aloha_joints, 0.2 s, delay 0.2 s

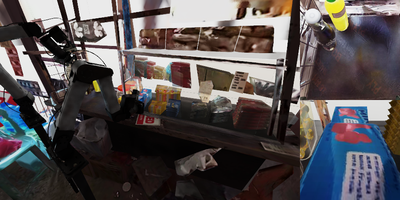R joints -14 122 38 66 -32 -10, 459 -256 42, 91 31 -26, 32 -95 0, 64. L joints -22 77 88 -72 -19 -32, 299 169 279, 54 14 -83, 25 -97 0, 91. Camera -56 -716 469, 71 50 -50, 58 -82 -1
[-0.382, 1.342, 1.529, -1.261, -0.339, -0.550, 0.98, -0.251, 2.122, 0.661, 1.148, -0.557, -0.166, 0.70]

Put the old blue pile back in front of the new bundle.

[-0.382, 1.342, 1.529, -1.261, -0.339, -0.550, 0.99, -0.250, 2.125, 0.657, 1.146, -0.553, -0.173, 0.87]
